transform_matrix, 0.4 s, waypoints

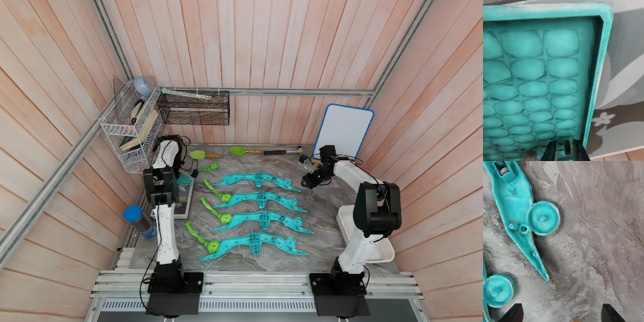R 422 -262 95, 31 24 -92, 61 -79 0, 58. L 449 401 63, -12 22 -97, -98 10 15, 12. Camera -128 67 886, 65 -1 -76, 0 -100 1
right matrix: 0.728 0.611 0.312 0.422 0.562 -0.792 0.239 -0.262 0.393 0.001 -0.920 0.095; gripper: 0.058
left matrix: -0.131 -0.984 -0.120 0.449 -0.970 0.102 0.219 0.401 -0.203 0.145 -0.968 0.063; gripper: 0.012

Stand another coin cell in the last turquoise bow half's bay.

right matrix: 0.727 0.611 0.311 0.422 0.563 -0.791 0.240 -0.262 0.393 0.001 -0.920 0.095
left matrix: -0.130 -0.984 -0.118 0.448 -0.970 0.102 0.219 0.400 -0.203 0.143 -0.969 0.074; gripper: 0.002
